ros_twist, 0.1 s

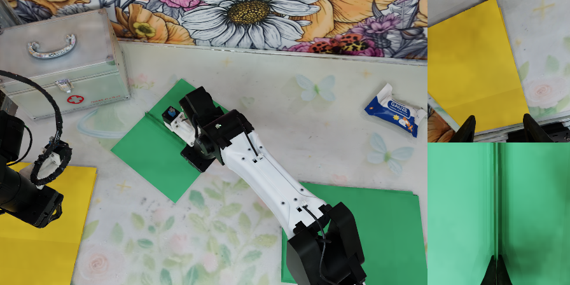R 450 68 16, 19 29 -94, 83 -56 -1, 2. L 272 342 120, -1 0 -100, -33 -94 0, 55. Camera 149 3 772, 40 3 -92, 8 -100 0

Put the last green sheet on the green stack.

right_twist: {linear: {x: 0.017, y: 0.013, z: 0.133}, angular: {x: 0.08, y: -0.08, z: 0.00}}
right_gripper: {position: 0.000}
left_twist: {linear: {x: 0.000, y: 0.000, z: 0.000}, angular: {x: 0.00, y: 0.00, z: 0.00}}
left_gripper: {position: 0.056}
